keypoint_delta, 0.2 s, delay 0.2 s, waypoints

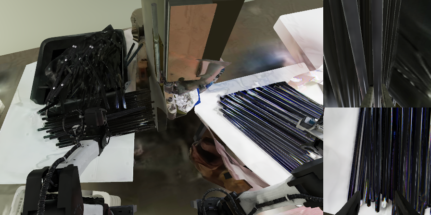R 548 659 193, -20 94 28, 62 -10 78, 50. L -288 752 325, -30 68 67, -21 -73 65, 11. Camera 798, 0 89 46, 100 0 0

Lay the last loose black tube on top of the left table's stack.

R500500500503500504498501497 L495486510499479515501497505
